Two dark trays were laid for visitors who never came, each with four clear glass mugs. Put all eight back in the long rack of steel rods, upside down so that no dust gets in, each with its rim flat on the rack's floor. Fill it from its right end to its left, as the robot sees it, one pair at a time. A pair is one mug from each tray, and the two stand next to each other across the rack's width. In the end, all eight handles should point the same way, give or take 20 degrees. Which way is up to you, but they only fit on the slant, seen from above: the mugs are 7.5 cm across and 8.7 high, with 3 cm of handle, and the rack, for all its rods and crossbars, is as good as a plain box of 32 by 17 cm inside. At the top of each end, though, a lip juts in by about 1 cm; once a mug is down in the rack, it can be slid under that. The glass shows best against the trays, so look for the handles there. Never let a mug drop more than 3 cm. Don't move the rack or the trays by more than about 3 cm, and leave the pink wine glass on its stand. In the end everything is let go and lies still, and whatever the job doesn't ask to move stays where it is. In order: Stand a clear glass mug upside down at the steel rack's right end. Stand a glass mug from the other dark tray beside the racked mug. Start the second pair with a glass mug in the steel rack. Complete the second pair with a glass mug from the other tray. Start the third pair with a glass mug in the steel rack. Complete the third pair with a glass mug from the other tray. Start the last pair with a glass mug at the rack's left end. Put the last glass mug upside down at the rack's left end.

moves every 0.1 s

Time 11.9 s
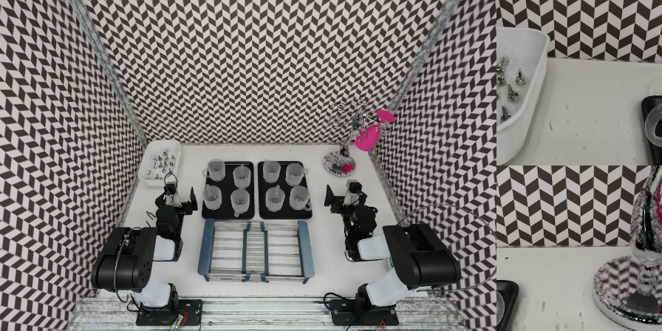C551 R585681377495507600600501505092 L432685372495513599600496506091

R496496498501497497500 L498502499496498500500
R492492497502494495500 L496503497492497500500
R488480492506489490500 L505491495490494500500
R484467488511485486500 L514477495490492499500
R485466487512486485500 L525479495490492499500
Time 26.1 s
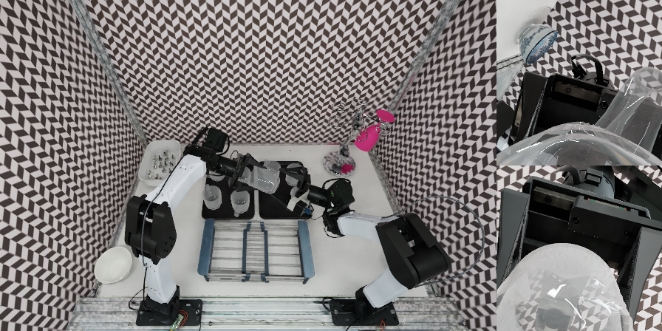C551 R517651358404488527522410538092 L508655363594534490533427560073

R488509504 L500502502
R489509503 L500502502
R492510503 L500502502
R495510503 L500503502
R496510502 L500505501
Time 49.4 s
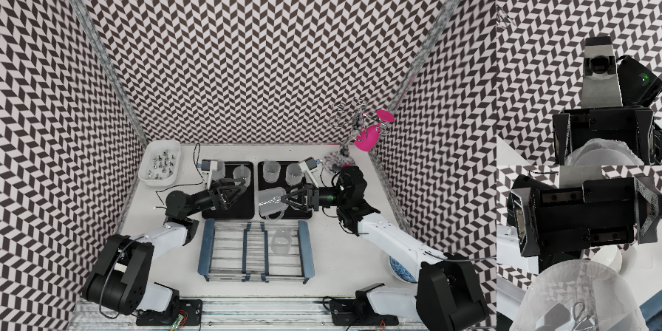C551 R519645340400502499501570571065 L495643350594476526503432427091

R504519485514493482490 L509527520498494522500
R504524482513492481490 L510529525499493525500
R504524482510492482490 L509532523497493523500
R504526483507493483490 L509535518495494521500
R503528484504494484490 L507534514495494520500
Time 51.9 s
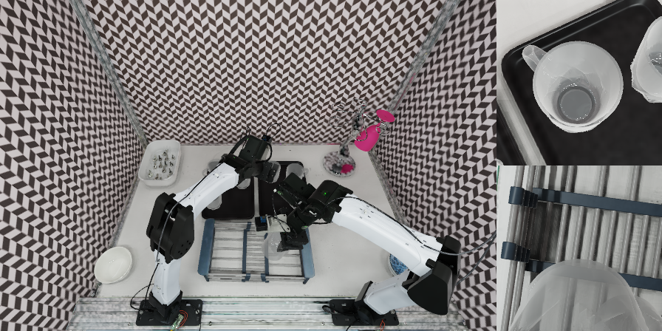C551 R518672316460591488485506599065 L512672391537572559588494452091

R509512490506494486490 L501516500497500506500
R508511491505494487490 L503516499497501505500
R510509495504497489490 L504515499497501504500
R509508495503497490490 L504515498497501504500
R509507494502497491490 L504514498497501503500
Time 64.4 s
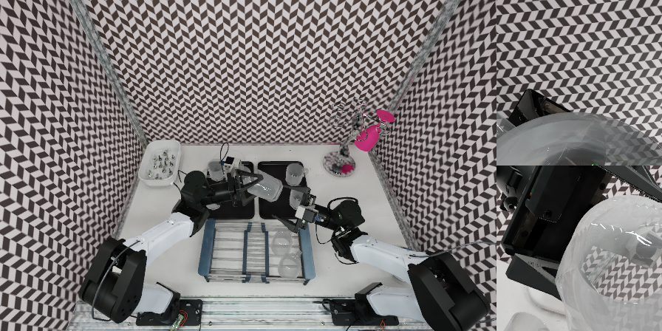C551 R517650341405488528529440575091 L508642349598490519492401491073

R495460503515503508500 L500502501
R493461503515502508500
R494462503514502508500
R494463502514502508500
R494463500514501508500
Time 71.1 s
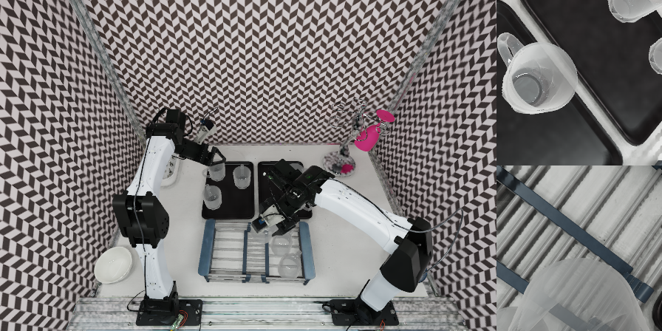C551 R511674328460591486440486579066 L468658390566571525568458440091

R494507484493490481490 L466539514500503527500
R497501486495492488490 L474535504496501520500
R500498487496494492490 L475534503495501518500
R502495488496495495490 L477532504496501517500
R498494490496495497490 L478532506496501516500
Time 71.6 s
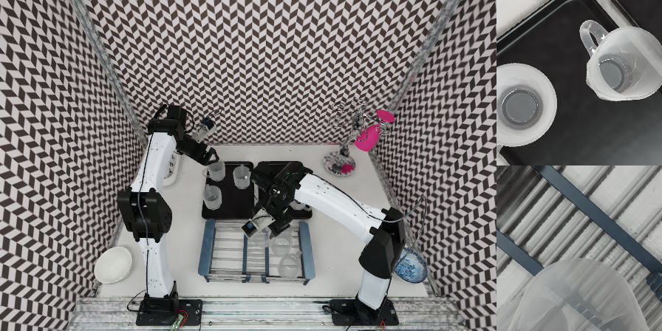C551 R509677326476595481435499576066 L460663397548582533574482436091

R496495490496495499490 L484530501494501512500
R497495490497496500490 L486528501494501510500
R498493490497496501490 L488526500494501509500
R497492491497496502490 L488526501494501509500
R497491491497496502490 L490526500494501508500
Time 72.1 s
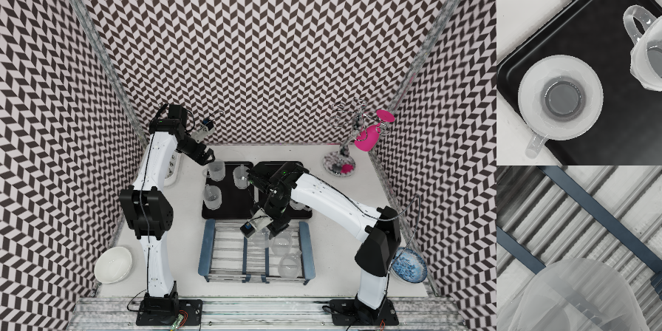C551 R509678326479596480434501575066 L456665401538585536575494434091

R496492491497496503490 L490527499494501508500
R496493491497497503490 L492526497493500506500
R497496492497498502490 L493527496492501505500
R498496494498499502490 L493529496492501505500
R498497497 L495529494491501505500
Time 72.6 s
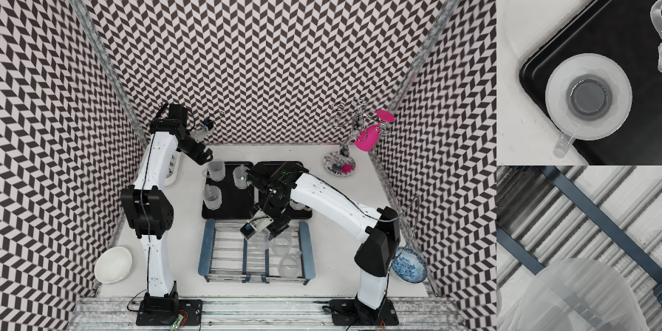C551 R508676324478595478432501573066 L454666403532586540575503433091

R499498499 L496527493490500503500
L497527491489500502500
L499526491489500501500
L499525490489500501500
L499523489490500500500
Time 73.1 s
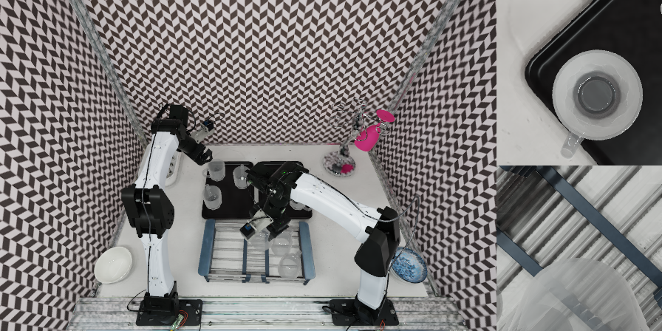C551 R508676324477595477432502573066 L453668404531587538574503433091

L499520489490500500500
L499515490493500500500
L500511492494500500500
L500506495497500500500
L500503497
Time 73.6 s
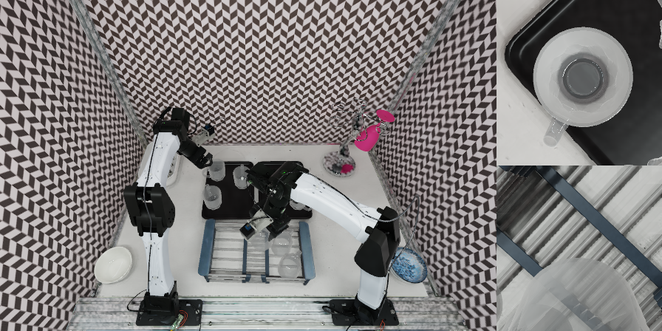C551 R508676324477595477432501573066 L453672401530590532574499433091

L500502499
hold
hold
hold
hold
hold
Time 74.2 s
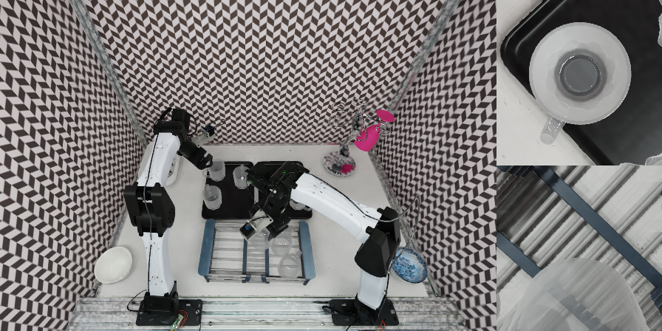C551 R508676324477595478432501573066 L453673401530590531574498433091

hold
L500498501
L500498501
L500498501
L500498501
L500498501
L500498501
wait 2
R500502502 L501503504502500500500
R500505504501499501490 L502507509504500500500
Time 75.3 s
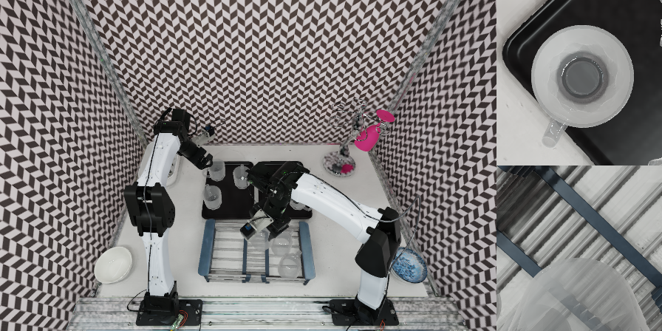C551 R508676324477595478432501573066 L453674402530590532574499433091

R500513506 L504520512504500500500
R499520507502499502490 L506528514504499500500
R497526507502499503490 L508533513504499500500
R496529508503500503490 L509533513504500500500
R495530508503500503490 L508529512503499500500
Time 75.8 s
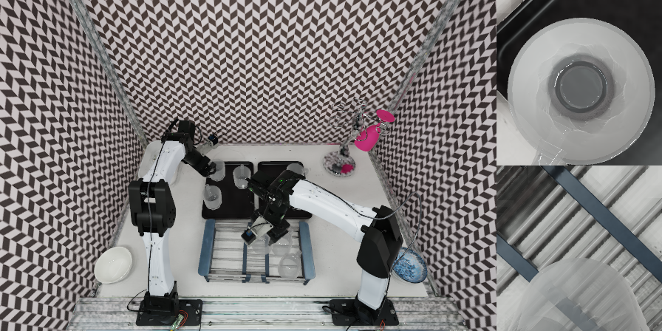C551 R509687323478595477432502573066 L455688403531590531574498432091

R495531508503500503490 L507526511
R497529507502499503490 L508525512501498500500
R500526506502499502490 L509527511
R500516506 L508520510
R503510507 L509517510
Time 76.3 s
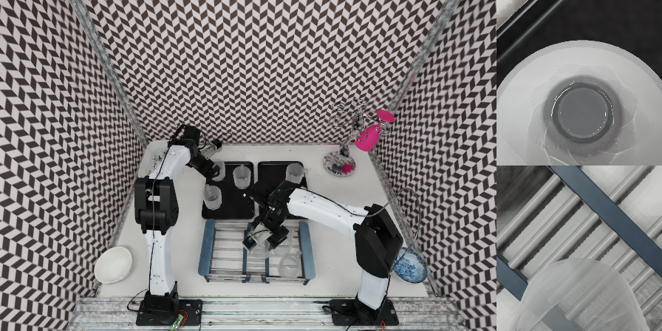C551 R509697324477595477431501573066 L457695406531589533574499432091

R505505507500500501490 L509514511
R507504506 L510513512499498500500
R507503505 L510511513
R507502503 L508507512
R507501503 L507505511
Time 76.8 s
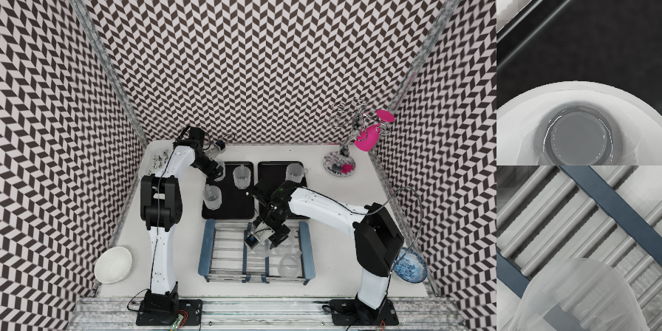C551 R511698325477595478432500573066 L460700409531590532574498432091

R507501503 L507505510
R507501503 L506505509
R507502503 L506505508
R507503502 L505505508
R506503502 L504503508
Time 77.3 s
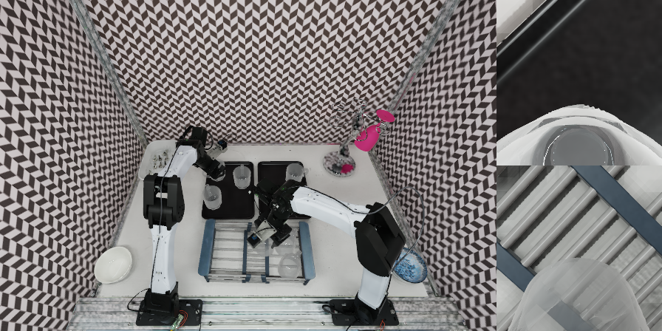C551 R512699326476594478431500573066 L462701411532589532574498432091

R505503501 L503503506
R504503501 L502502505
R504503500 L502502504
R504503501 L502502504
R504503501 L502502504
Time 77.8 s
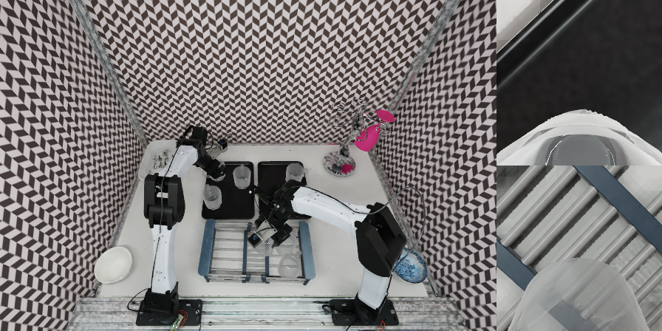C551 R512699326476594478431500573066 L462701411531589532574498433091

R504503500 L502503503
R504503500 L501502501
R503503500
R503503500
R503503500
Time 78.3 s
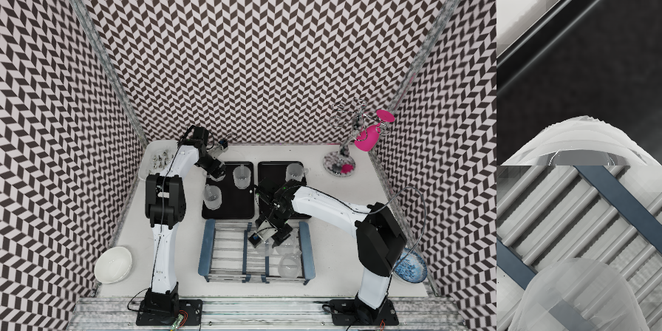C551 R512698326475594477431499572066 L462702412531590532575499434091

R503503500
R503503500
R503503500
R503503500
R503503500
R503503500
R503503500
R503503500
R502502500
R502502500
R502502500
R502502500
R501502500
R502502500
R502502500
R501502500
R501502500
R501502500
R501502500500500498514 L500500500499501500460
R501502500500500498510 L500500500499501500460
R501502499500500498509 L500501500500501500460
R495498498 L500500500500500500460
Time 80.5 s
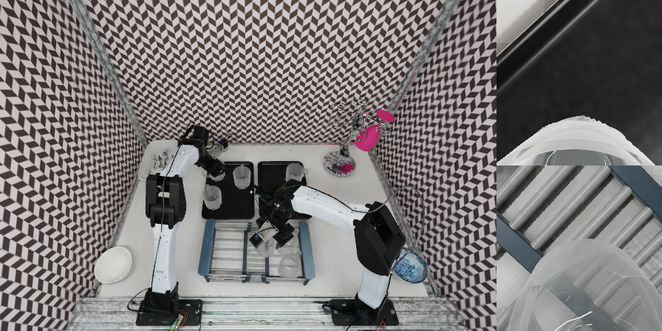C551 R515700327480595478432503573075 L463701412531590532575498434073

R494493498500500503500 L500501499500500500460
R494490497500499503500 L499501498499500500490
R494482497501499504500 L499492495498500500490
R494474498502499505500 L499483492497501500490
R493463499504500508500 L501465491496501499490
R491452501507500511500 L504449494498501496490
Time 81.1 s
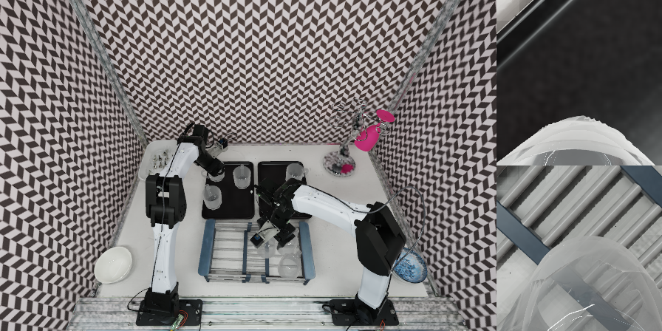C551 R516698326481595477432504573075 L462697410530591528575496434073

R489440500511499516500 L508438495501501489490
R488433499513499520500 L512438491501501482490
R488441499510500520500 L513451487499501480490
R488451498505501519500 L510454488500499479490
R486461497501501517500 L509452491502499480490
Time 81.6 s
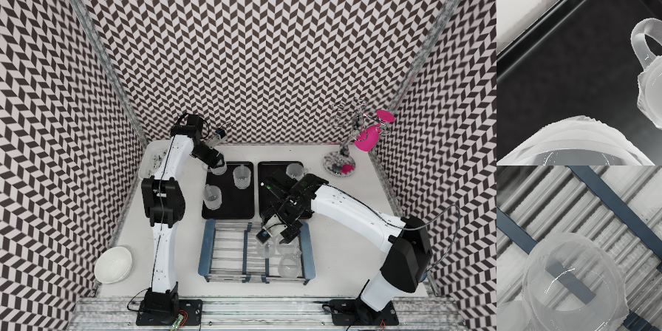C551 R516683326469594487433488573075 L465685409543586526573483433073

R486465497499502517500 L510447493505499480490
R486464498498503519516 L512444489506499480490
R486463498496503521516 L514443486507499480490
R487465498495504521509 L514446484507499480490
R486468497494504521500 L514448486508499480490
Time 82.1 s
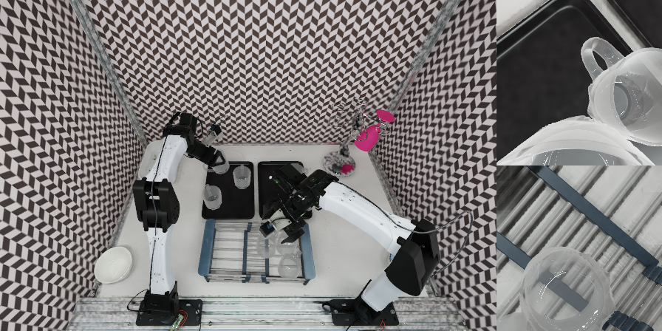C551 R516677326458589483439486578091 L467677404557578526571470436073

R487468496492505522500 L516451479508499477490
R488467496490506524500 L518451471508499474490
R488467498492505523500 L518452472508500476490
R488466498492505524500 L520446473509500475490
R488464498492505524500 L521446473510500474490
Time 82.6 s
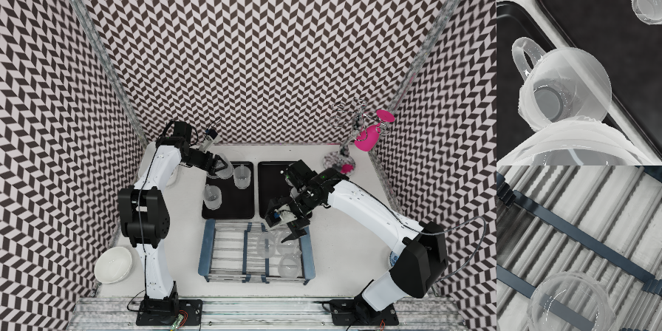C551 R517674326443579477450490586091 L472672392571565527565455439073

R489465498493505524500 L519452470508500475490
R489464499493505524500 L519452467507500474490
R489463498492505525500 L520450467507501474490
R489463499493504524500 L519452467507501475490
R490463500493505524500 L520452465506501475490
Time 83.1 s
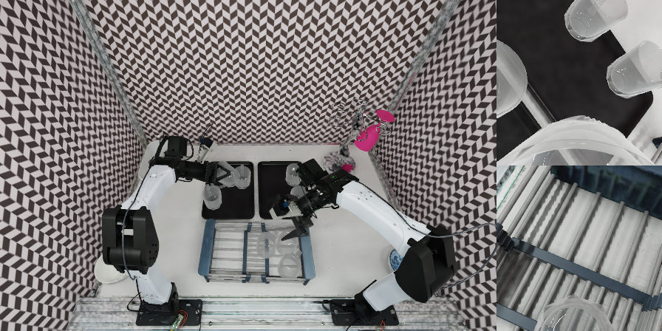C551 R517669327429565474462495592091 L476666378582548530556439444073

R490461500493505525500 L520452463506501474490
R491462500495505524500 L520455465506502476490
R492460501495505525500 L521453464507502475490
R493459502495505525500 L521452463508502475490
R493460502496504524500 L518456466508502477490
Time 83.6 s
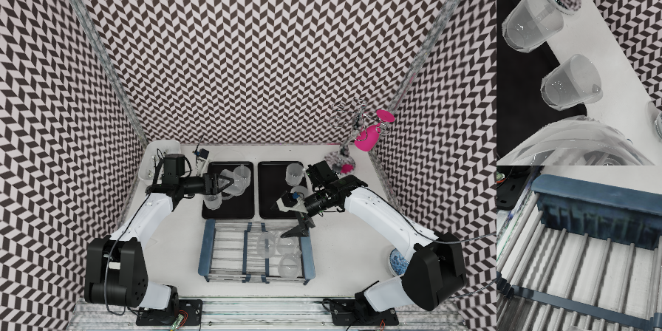C551 R517665328416549476474503596091 L481661364589529534543425450073

R494460500495504524500 L518452465509501476490
R496459499493504524500 L518450465510500475490
R496461499495503521500 L514454470510500479490
R496461499497502520500 L511453475511499481490
R496463498499501518500 L507453480512497482490
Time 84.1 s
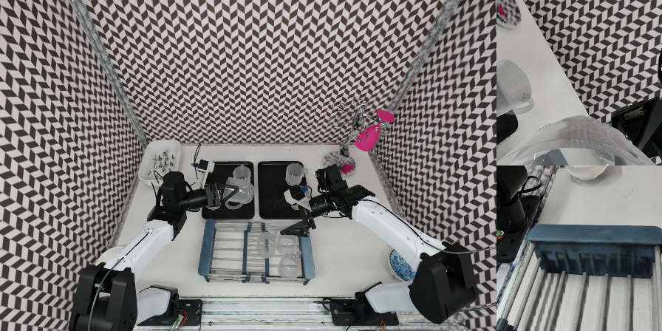C551 R517661329408533480484513598091 L487655353593509535526417451073

R498465498499501518500 L506457477512496482490
R498464499500501517500 L506459475511495481490
R499464498500501517500 L507457469511496479490
R499463498500502518500 L508455463511496477490
R500463498502501517500 L507456464511496477490
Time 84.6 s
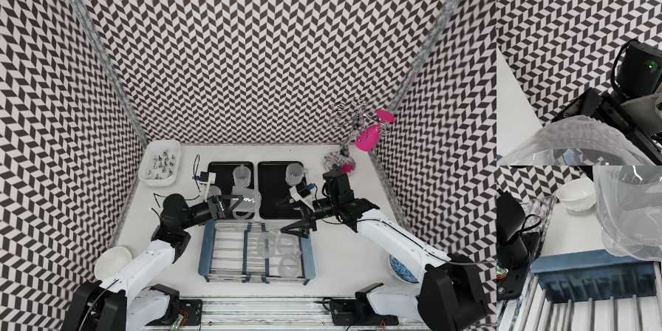C551 R518659329403520486491524597091 L493651341593493536512413452073

R500460498501502518500 L505459468510497480490
R501457499501503519500 L503464473508497482490
R502455498500505521500 L499469482507497486490
R503450498501507523500 L496473488508497489490
R505445499502508525500 L493475495508496491490
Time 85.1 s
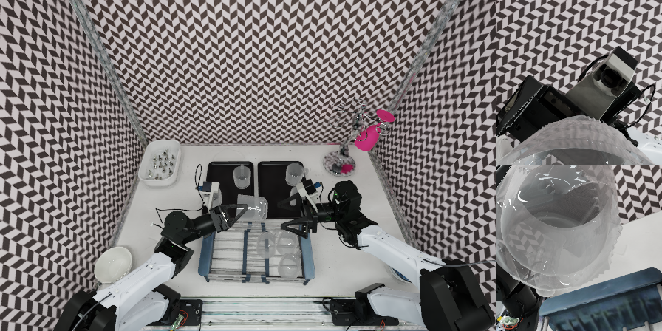C551 R519656331400504495497539592091 L496648333592483536502412453073

R506442498503510527500 L493476496509496492490
R507443497502510527500 L494477495509497493490
R508447496499510527500 L494477494509498493490
R506454495498508524500 L494477494509498493490
R503461493498506521500 L495479494509499494490
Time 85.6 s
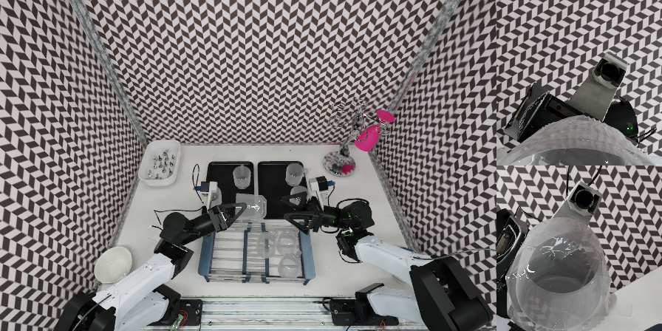C551 R521647334402482512501551586091 L496645333591480537500413451073

R499467491501503515500 L496482495507499495490
R496473491504501510500 L498488497505499497490
R494476491507501508500 L499494498503500498490
R493477491509500506500
R490478493509500506500
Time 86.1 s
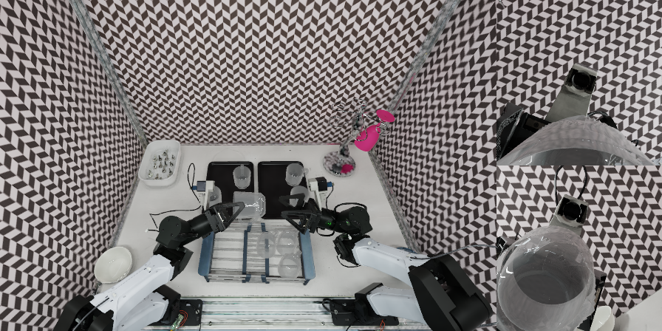C551 R519645333404477516500556583091 L495641332589473536497417445073

R487478494509501505500 L500503502
R480478495510501505500 L501504502
R477474495511501506500 L501504502
R483473497512501506500 L501503501
R486473496512501506500 L500502501
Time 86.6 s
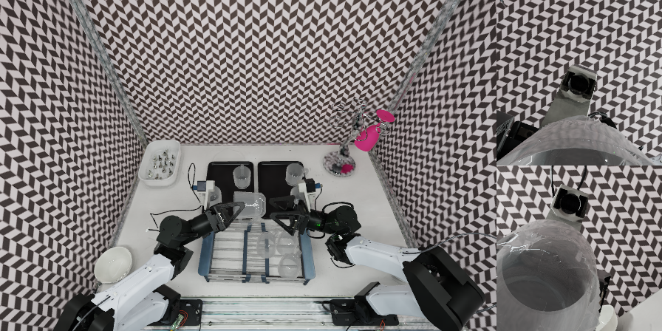C551 R511647333404478517501558582091 L495641332589473536497416445073

R487471495512501506500
R485471493512499507500
R488472493511499507500
R490472494511500507500
R492470492512499507500
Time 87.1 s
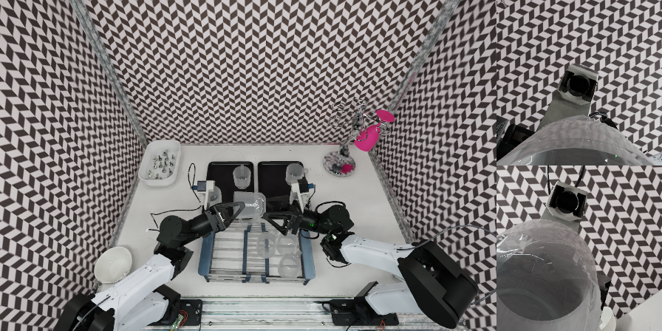C551 R507647333404478517501557582091 L495642332589474536497416446073

R490469492512499507500
R490471493511499507500
R491472493511499507500
R494473494510499507500
R495473493510499507500
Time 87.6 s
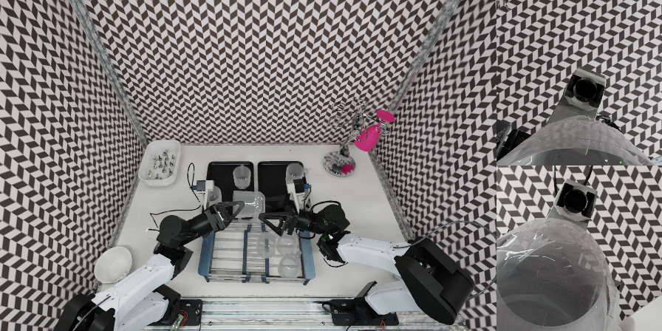C551 R504647332404478515500556583091 L495642333589474537498416446073

R497472494510499507500
R497472494510499507500 L501500498
R499471494510499507500
R499472494510499507500
R499472495510499507500
R499472494510499507500
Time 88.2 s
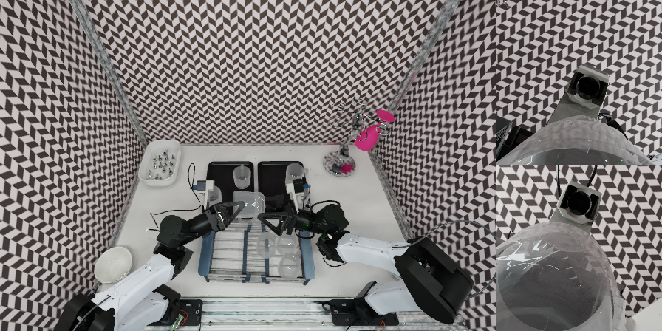C551 R503645332404477515500555584091 L495642332589474536498416446073

R499474494509499506500
R501481494507500505500
R502487495505500504500 L499498502
R502491496503500503500 L498498502
R502493497 L498498502
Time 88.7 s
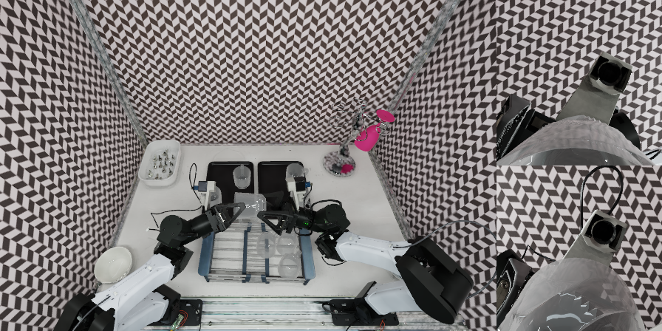C551 R503640331405472513497549587091 L495642332590475535497416446073

R501496498 L499498502
R501498499 L498498502
L498498502
L499498501
R500502500 L499498501
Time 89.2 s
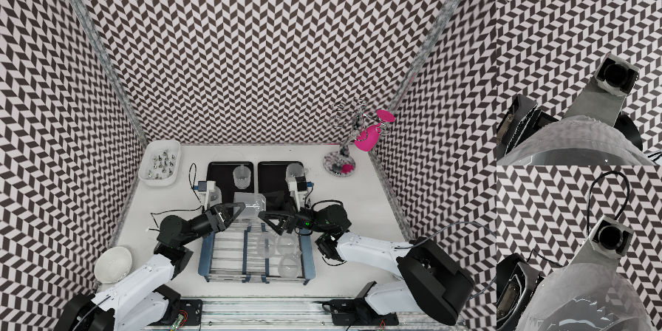C551 R503639331405471513497548587091 L495642332590474536497416446073

hold
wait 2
R500502500
R500502500
R500502500
R500502500500500499460
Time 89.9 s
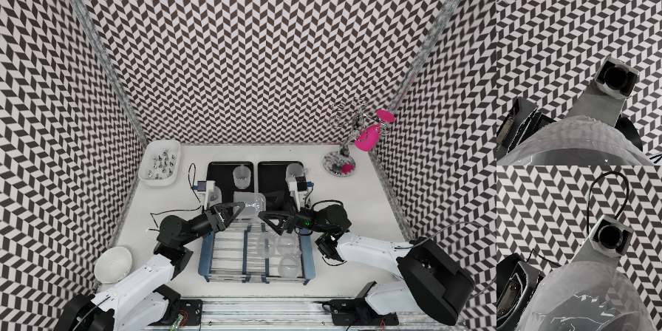C551 R503639331405470513496548587082 L495642332590474536497416446073

R500502500500500499460
R500502500499500499460
R499502499500499499460
R499502499500499499460
R499502499500499499460
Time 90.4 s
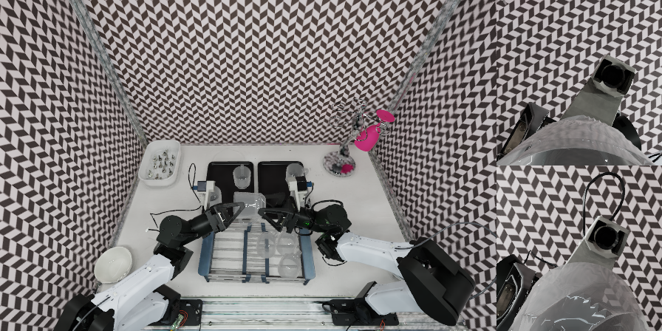C551 R503639331405471513497549587066 L495642332590474536497416446073

R499502499
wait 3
R500501500 L500501501
hold
R500500499 L500502500499500501519
R500500499500499500490 L501502499499500501519
R503501498 L497502496499502501517
R508495497503499502490 L495505494499505502500
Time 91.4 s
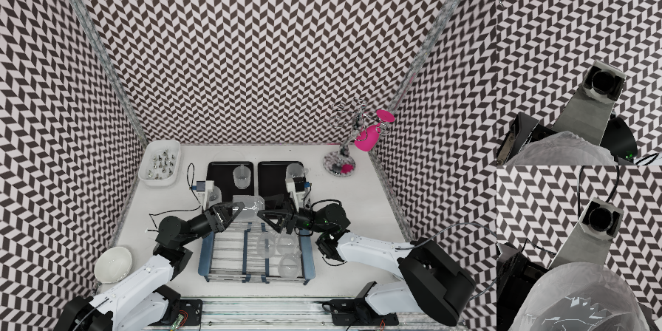C551 R502641330404474511496551586066 L494641332589473536497417445091

R514498496504498500490 L483508493498506504500
R520501495504497498490 L472512493496507505500
R519506495506495494490 L468519497492506508500
R514510494509492490490 L473529500488506511500
R507507489514488488490 L484536503485506516500
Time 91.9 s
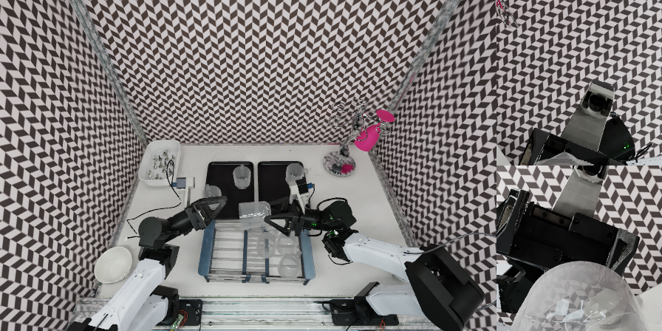C551 R507647328401485503494550586066 L481640334589477539505419442091

R505504487518486487490 L490536506485505519500
R503498488521486488490 L494531507487504521500
R503497489523486489490 L494531508488503522500
R503501490521487488490 L494538508485502523500
R503505492519488487490 L493543508483501523500
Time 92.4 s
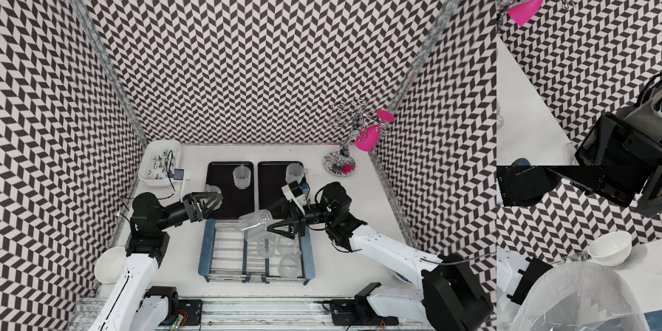C551 R508650323401504483486535593066 L476642340590500544527422444091

R503508492518489487490 L491547508481500525500
R504509492517489487490 L488549507480499526500
R504511492514490488490 L488546503481499523500
R504512492511491489490 L489542498482499520500
R503514493509492490490 L491538495483499517500
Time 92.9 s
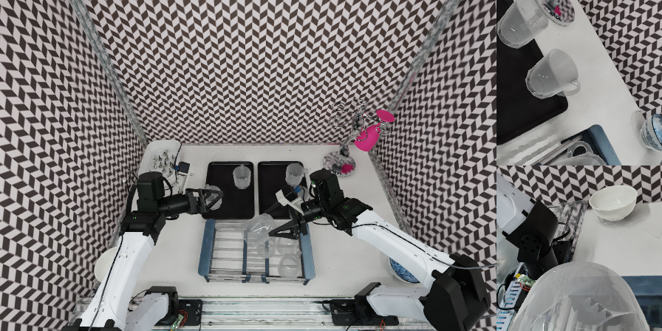C551 R509653320406524475480522595066 L472651346583530546552428454091

R503512495508493491490 L491533496484499515500
R502511494510490488490 L489530501486499518500
R501512492512487485490 L487530505487499522500
R502514489514485483490 L486530507487498525500
R505518486514484481490 L486532506486498526500
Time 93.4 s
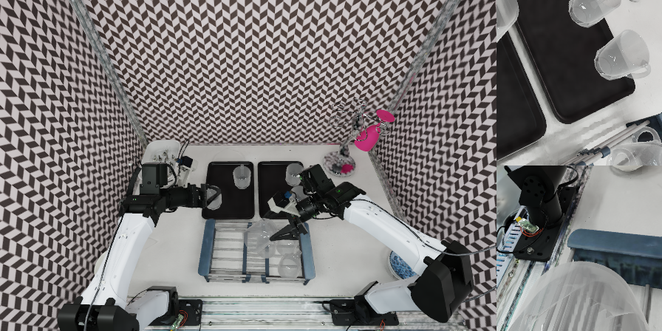C551 R509658318416544468471514595066 L467656352570553548571442461091

R506520486514484481490 L485533504485498527500
R505519489514484481490 L483533504485497527500
R504518492515485481490 L483533503485496527500
R503517493515485481490 L482533503485496527500
R503516493515485481490 L482532503485496527500
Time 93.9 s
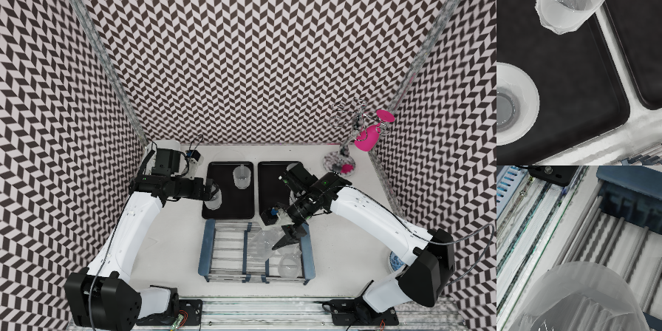C551 R510665314437569464455505589066 L462662360545576547589467468091

R504516494514486481490 L481532503485495527500
R504517495514486481490 L483531502485496526500
R504517496513487482490 L485529500485496524500
R504513498510491486490 L488525496486497518500
R503512498509491487490 L491523493487498514500
